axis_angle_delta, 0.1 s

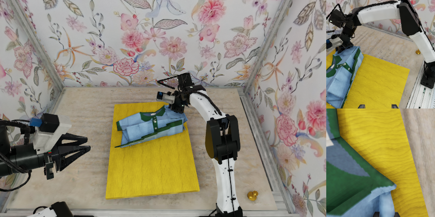R 521 -103 111, 38 43 -82, 93 -19 33, 12. L 107 132 446, 46 -81 -36, -87 -49 0, 24. Camera -133 -64 877, 64 0 -77, 0 -100 0

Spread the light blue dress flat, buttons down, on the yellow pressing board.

right position: -0.4 -0.6 -1.1; rotation: -0.15 0.95 -0.28 3.5; gripper: 0.8
left position: 0.0 0.0 0.0; gripper: 2.5
